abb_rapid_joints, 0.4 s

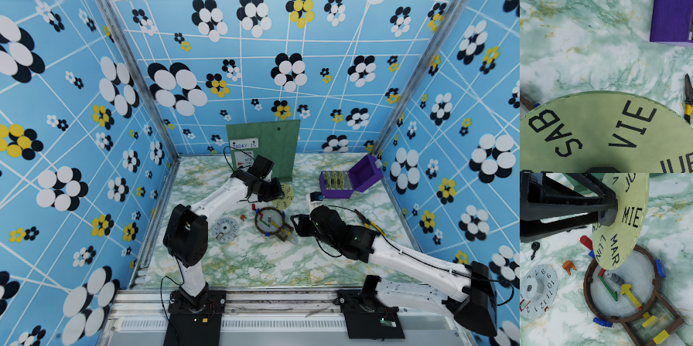R joints 55 61 45 -21 15 45, 231 -58 196, 66 48 -59, 21 -86 -46, 33. L joints -33 103 86 -38 21 -48, 353 -3 169, 24 -59 -77, 5 -79 62, 25. Camera -129 66 893, 64 1 -77, 0 -100 -2
T_ROB_R: MoveAbsJ [54.6,61.2,44.8,-20.7,15.0,45.3], vmax, fine, tool0;
T_ROB_R: g_MoveTo 32.8;
T_ROB_L: MoveAbsJ [-33.3,103.0,86.4,-38.1,20.8,-47.9], vmax, fine, tool0;
T_ROB_L: g_MoveTo 25.3;

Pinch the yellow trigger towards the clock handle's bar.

T_ROB_R: MoveAbsJ [67.8,85.3,61.7,-41.5,37.1,77.9], vmax, fine, tool0;
T_ROB_R: g_MoveTo 41.8;
T_ROB_L: MoveAbsJ [-33.6,114.9,102.2,-63.7,8.8,-40.7], vmax, fine, tool0;
T_ROB_L: g_MoveTo 0.0;
